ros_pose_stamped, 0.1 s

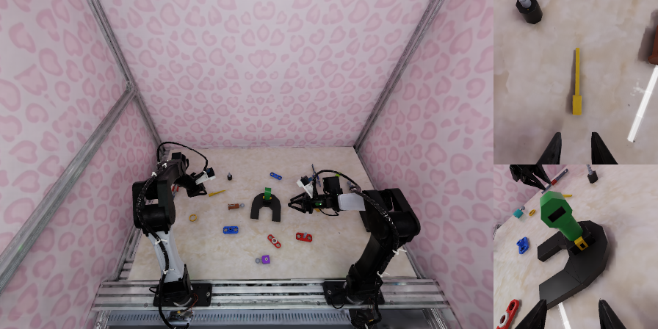R 340 -131 63, 20 89 -41, 76 -40 -51, 46. L 413 277 58, 18 -44 -88, -92 -39 1, 28. Camera -133 67 872, 66 0 -75, -1 -100 -1
right_pose: {position: {x: 0.3399, y: -0.1311, z: 0.0627}, orientation: {x: -0.780, y: -0.308, z: -0.307, w: 0.450}}
right_gripper: {position: 0.0455}
left_pose: {position: {x: 0.4130, y: 0.2769, z: 0.0583}, orientation: {x: 0.809, y: -0.533, z: 0.203, w: 0.140}}
left_gripper: {position: 0.0280}

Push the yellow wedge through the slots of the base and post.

right_gripper: {position: 0.0447}
left_pose: {position: {x: 0.4125, y: 0.2734, z: 0.0550}, orientation: {x: 0.802, y: -0.539, z: 0.210, w: 0.147}}
left_gripper: {position: 0.0290}
